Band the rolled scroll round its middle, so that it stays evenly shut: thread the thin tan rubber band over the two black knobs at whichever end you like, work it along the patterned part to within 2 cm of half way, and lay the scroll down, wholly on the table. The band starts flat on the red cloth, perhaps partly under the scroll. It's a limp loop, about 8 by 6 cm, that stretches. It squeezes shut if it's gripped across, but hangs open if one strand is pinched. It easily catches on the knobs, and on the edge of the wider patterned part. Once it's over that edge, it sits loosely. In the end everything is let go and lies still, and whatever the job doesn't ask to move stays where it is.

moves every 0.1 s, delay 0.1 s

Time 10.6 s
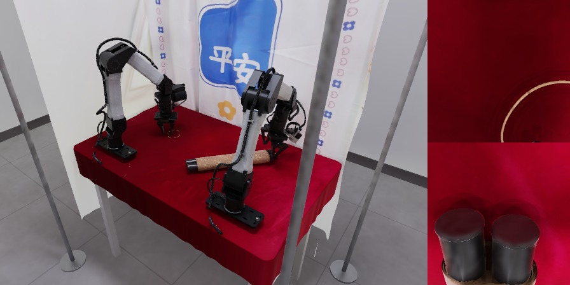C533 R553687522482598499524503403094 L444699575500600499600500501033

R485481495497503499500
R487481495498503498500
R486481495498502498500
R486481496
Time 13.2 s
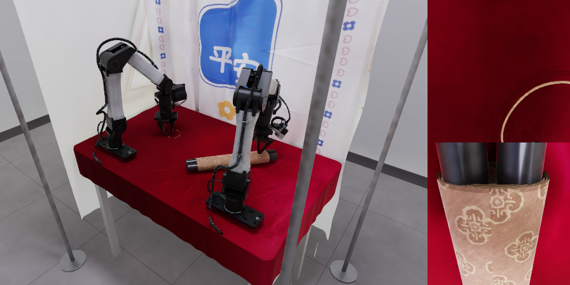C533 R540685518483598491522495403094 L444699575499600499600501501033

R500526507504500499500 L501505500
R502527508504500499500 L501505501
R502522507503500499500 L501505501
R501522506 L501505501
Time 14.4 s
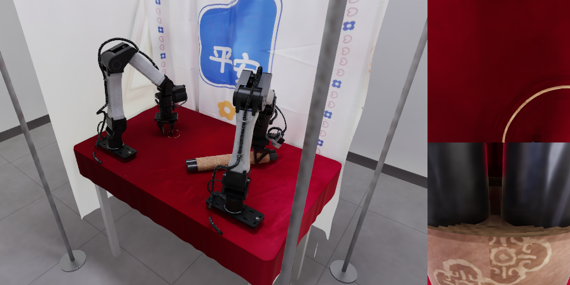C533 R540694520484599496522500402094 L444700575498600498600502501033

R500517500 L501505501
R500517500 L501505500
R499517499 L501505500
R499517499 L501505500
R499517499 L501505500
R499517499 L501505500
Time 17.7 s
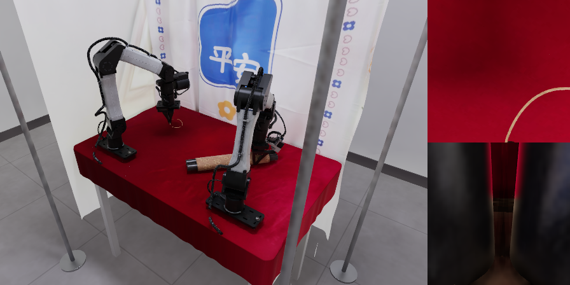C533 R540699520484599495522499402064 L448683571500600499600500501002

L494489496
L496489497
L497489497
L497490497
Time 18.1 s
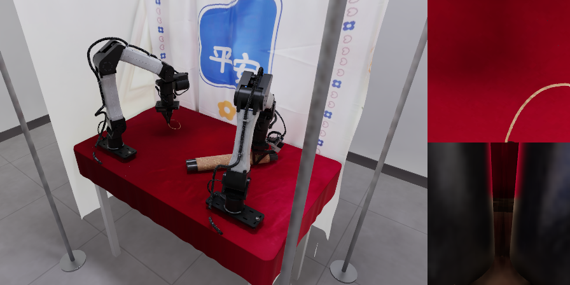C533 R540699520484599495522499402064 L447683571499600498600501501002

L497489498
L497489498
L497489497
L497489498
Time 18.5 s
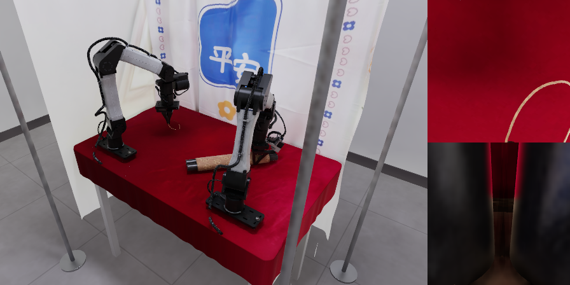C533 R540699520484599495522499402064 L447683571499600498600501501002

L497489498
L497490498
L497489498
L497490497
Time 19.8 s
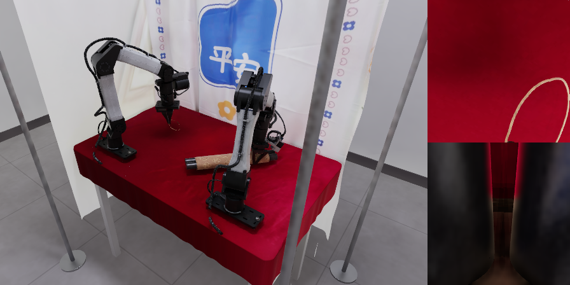C533 R539695519482598491523495403064 L448682568502600500600498498002

R501443516508506490490 L511490486505501488500
R503446516508508489490 L512490487505501488500
R501444522510510485490 L514488486505501486500
R501444524510513481490 L516488486506501485500
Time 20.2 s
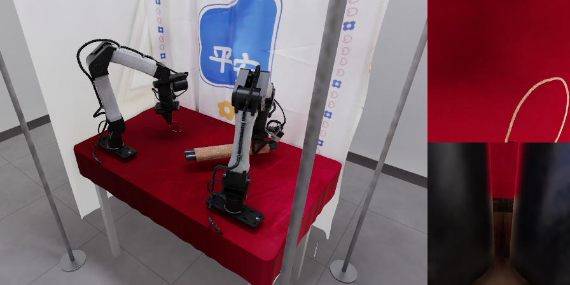C533 R538684522488599496520498402064 L450681563509600503600492495002

R503452521509513483490 L513489488505500487500
R504448523511514482490 L514489488506500486500
R506444524512516480490 L516489488506500484500
R506449521512514482490 L513489490506500486500
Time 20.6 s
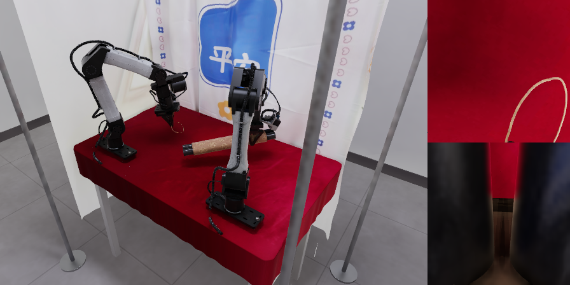C533 R537676527501600499512499401064 L453680558517598505598483492002

R505446523513514481490 L515487492506500486500
R506448519513515482490 L515487494507499486500
R507447521513515482490 L514488493507500486500
R507456517512512486490 L511489497506499488500
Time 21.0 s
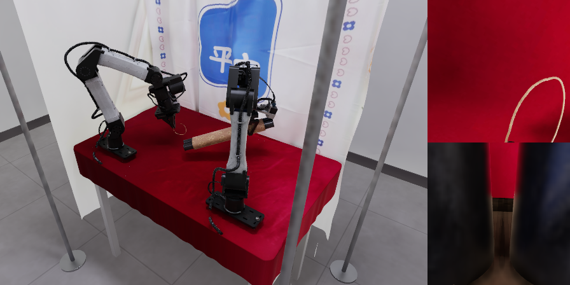C533 R535667533515599505505504400064 L456679553525596508596476488002

R508461514511511487490 L511488499505499488500
R508466512510511488490 L511489499505499489500
R507465514510510488490 L510489498505499489500
R505466516511508489490 L510488499505499489500
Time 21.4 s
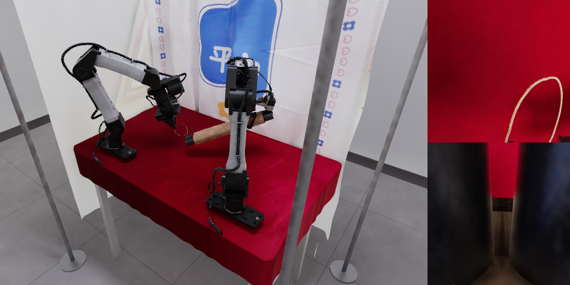C533 R535661534523597507499508400064 L457679551530595509595472487002

R506470515510508489490 L509488500505499490500
R506473513509508490490 L509488500504499490500
R506474514509507490490 L509488500504499490500
R506473514509507491490 L508489500504499490500
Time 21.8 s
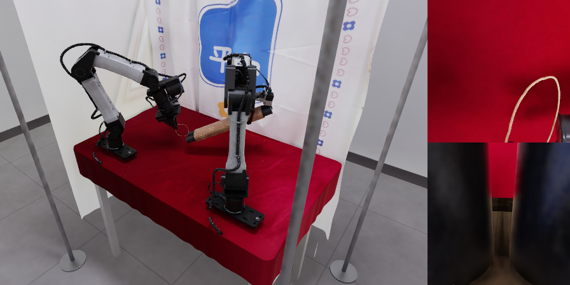C533 R535658536528596508496510401064 L458678550533594511594469486002

R506474514509507491490 L508489500504499491500
R507477512509506493490 L507489501503499492500
R507479510508505494490 L506489503503498492500
R506480510508504494490 L506489503503498492500
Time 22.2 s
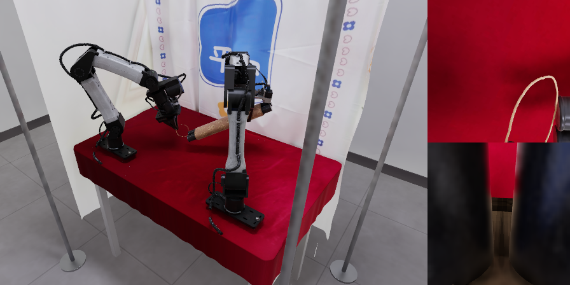C533 R535657537530595509495511401064 L459678550534593511593468485002

R506480510508504494490 L506489503503498492500
R506480511509504494490 L505489503503499493500
R506480511509504494490 L505489503503499493500
R506480511509504495490 L505489503503499493500
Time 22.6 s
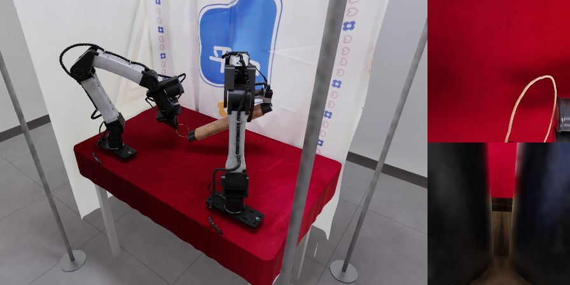C533 R535657536531595508494510401064 L459678550534593512593467486002

R506481511509504495490 L505490503503499493500
R505481511509504495490 L505490503503499493500
R505480511509504495490 L505489503503499493500
R505481511509504495490 L505490502503499493500
R505481511509504495490 L505489502503499493500
R505481511508504495490 L505490502503499493500
R500500500500500500490 L500500500500500500500
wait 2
R501496503 L501496500
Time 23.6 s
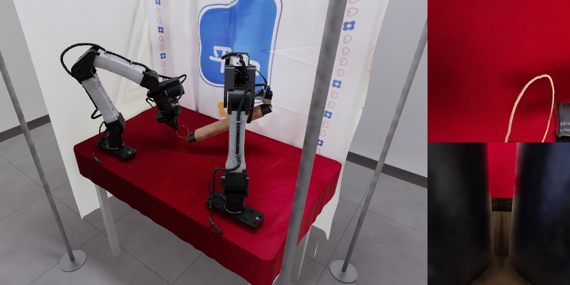C533 R534658535530595506495508400064 L459679550532594512594469486002

R502493504503501499490 L501495500
R502493504503501499490 L501495500
R502493504503501499490 L501495500
R502493504503501499490 L501495500
R502493504503501499490 L501495500
R502493504503501498490 L501495500
R501493504503501499490 L501495500
R502493504503501499490 L501495500
R502493504503501499490 L501497500
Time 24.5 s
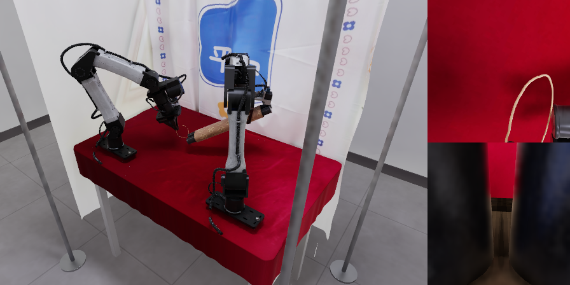C533 R534658535530595506495508400064 L459679550534593512594468486002

R502493504503501499490
R501493504503501499490
R501493504503501499490
R501494504503501499490
R502494503503501499490
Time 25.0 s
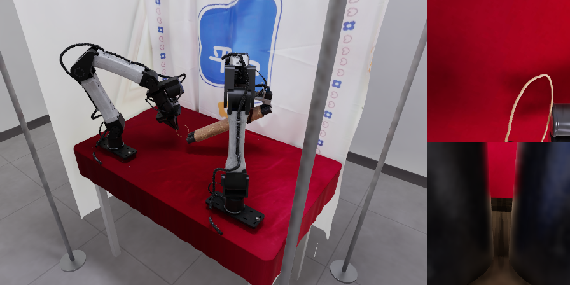C533 R534658536530595506495508400064 L459678550534593512593468486002

R502494503503501499490
R502494503503501499490
R501494504503501499490
R501494504503501499490
R501494503503501499490
R502495503503501499490
R502495503503501499490
R502495503
R501495503
R501495503 L500507495499498503500
R501495503 L500514490499497506500
R502495503 L500520485498495510500
R502495503 L500525486499493512500
R501495503 L501523488499492512500
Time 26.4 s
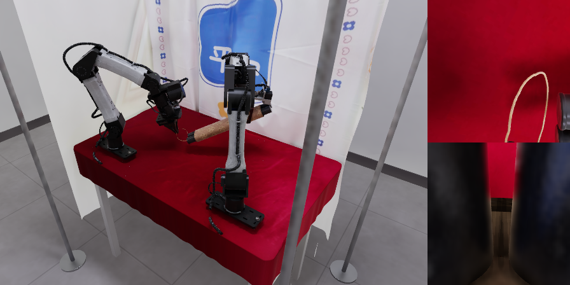C533 R534658536530595506495508400064 L459683545527596509596474487002

R501495503 L503518490500491511500
R501495503 L509508494500493507500
R502495503 L513501498501495504500
R502495503 L515494501502496503500
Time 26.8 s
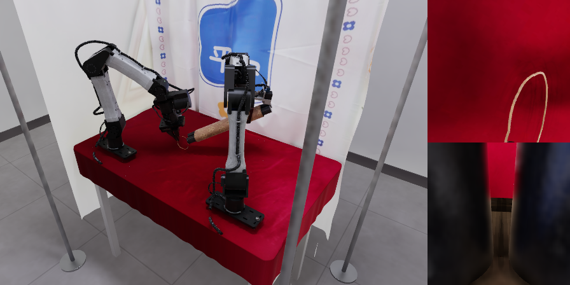C533 R534658536530595506495508400064 L462687541521597509598480493002

R502495503 L516490501502497504500
R501495503 L516489501502498504500
R501495503 L514489501502499505500
R501495503 L509494502502499506500
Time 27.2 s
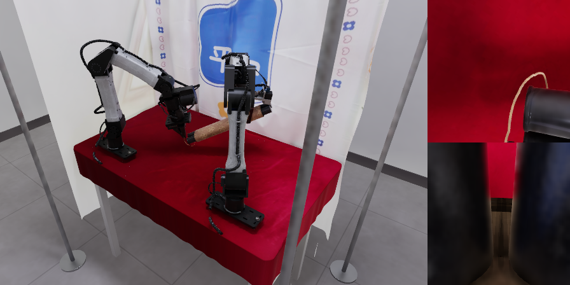C533 R534658536530595506495508400064 L469682541523597509597477494002

R502495503 L506499502502499506500
R502495503 L503502502502499506500
R501495503 L502503502502499506500
R501495503 L504501503502499506500
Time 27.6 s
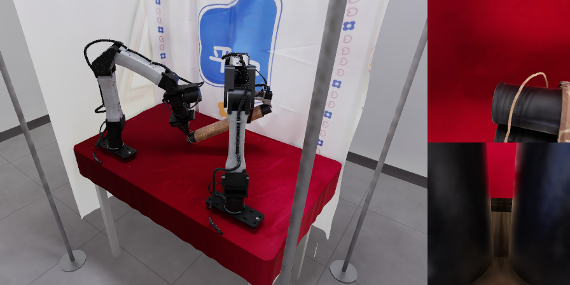C533 R534658536530595506495508400064 L472680541522597509597478494002

R501495503 L504501503502499505500
R502495503 L502503503502499505500
R502495503 L498505503502499505500
R501495503 L497505503502499505500
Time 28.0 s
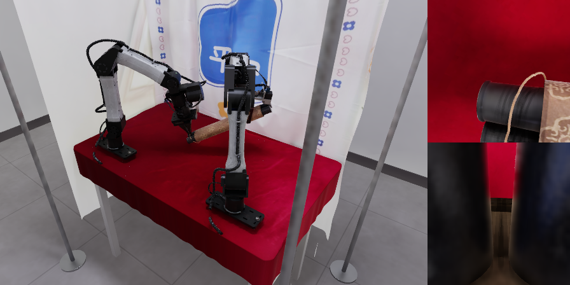C533 R534658536530595506495508400064 L474679540522597509597479494002

R501496502 L497505503502499505500
R501496502 L497505503502499505500
R502496502 L498505503502499505500
R502496502 L498505503502499505500
R501496502 L498505503502499504500
R501496502 L498505503502499504500
R501496502 L498505503502499504500
R502496502 L498505503502499504500
R501496502 L498505503502499504500
R501496502 L498505503502499504500
R501496502 L498504502502499504500
R502496502 L499502502502499503500
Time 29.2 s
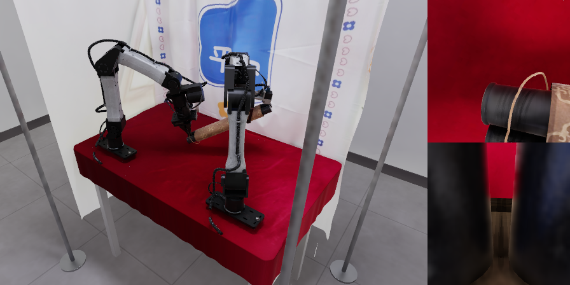C533 R534658536530595507495509401064 L473680541519598510598482495002

R502496502
R501496502
R501496502
R501496502
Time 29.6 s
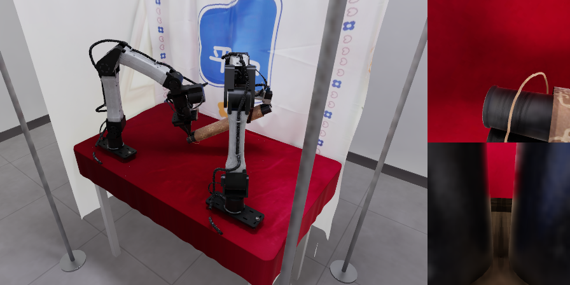C533 R534658536530595507495509401064 L473680541518598511598482495002

R501496502
R501496502
R502496502
R502496502
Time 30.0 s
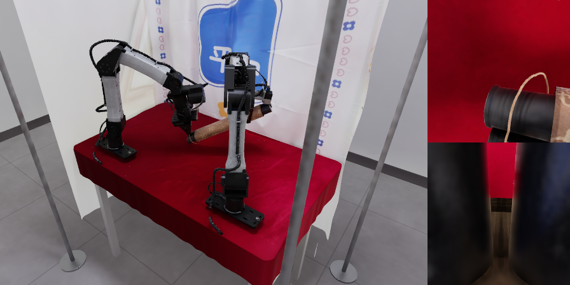C533 R534658536530595507495509401064 L473680541517598512598483495002

R501496502 L503496502
R501496502 L505492505
R501496502 L508488507
R501496502 L507488509
R501496502 L506492505
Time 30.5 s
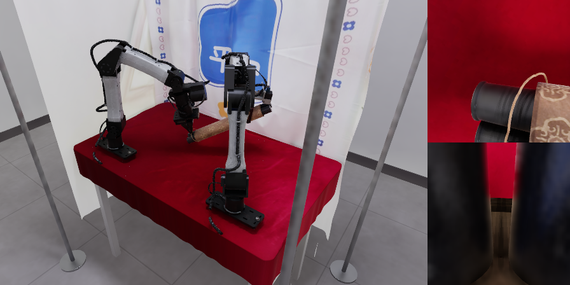C533 R534658536530595507494509401064 L476677541519598512598482495002

R502496502 L504495501
R502496502 L504498494
R501497502 L504499488
R501497502 L506499486
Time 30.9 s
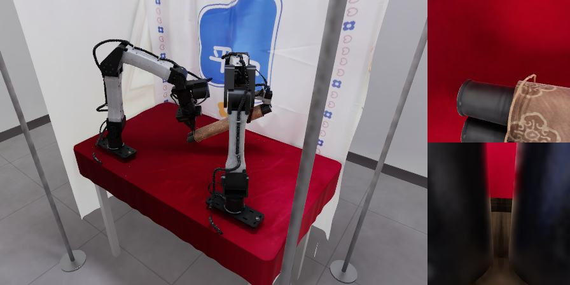C533 R534658536530595507494509401064 L478675541518598512598483495002

R501497502 L507499485
R501497502 L509496493
R501497502 L511494500
R502497502 L514491505
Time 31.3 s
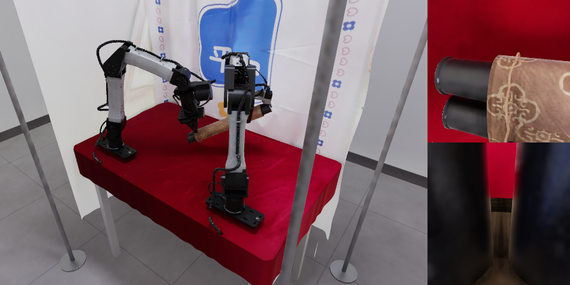C533 R534658536530595507494509401064 L482674537518598511598483494002

R502497502 L515490508
R501497502 L515490509
R501497502 L515490511
R501497502 L508494510
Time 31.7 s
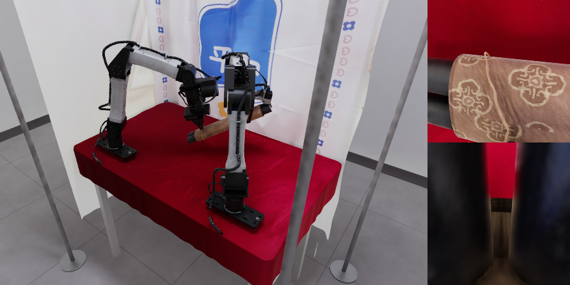C533 R534658536530595507494509401064 L488670538519598512598482495002

R501497502 L502498508
R501497502 L497501506
R501497502 L498501505
R502497501 L499501505
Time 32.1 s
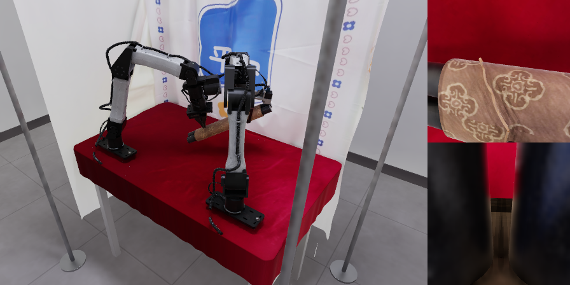C533 R534658536530595507494509401064 L489670538518598512598483496002

R502497501 L500501505
R501497501 L500501505
R501497501 L500501505
R501497501 L500501505
R501497501 L500501505
R501497501 L500501505
R501497501 L500501504
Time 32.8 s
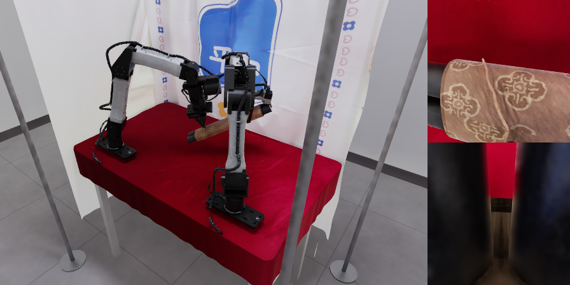C533 R535657536530595507494509401064 L489670539517598512598483495002

R501497501 L500501502
R501498501
R500498500
R500498500
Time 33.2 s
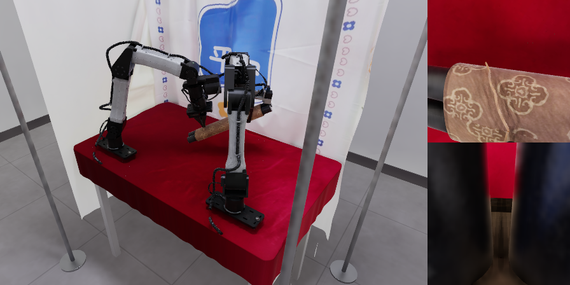C533 R535657536530595508494510401064 L489670540517598512598483494002

R500498500
hold
hold
hold
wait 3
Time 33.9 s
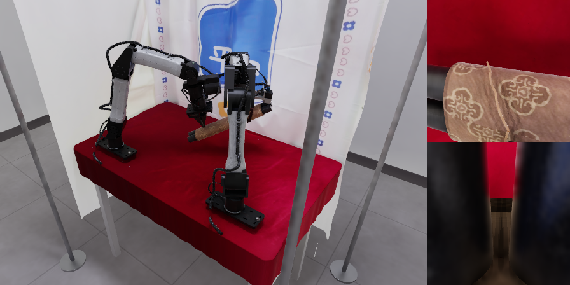C533 R535657536531595508494511401064 L489670539517598511598483494002

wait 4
L495504506
L490507512
L485510517
L483507518
L489499513500502496500
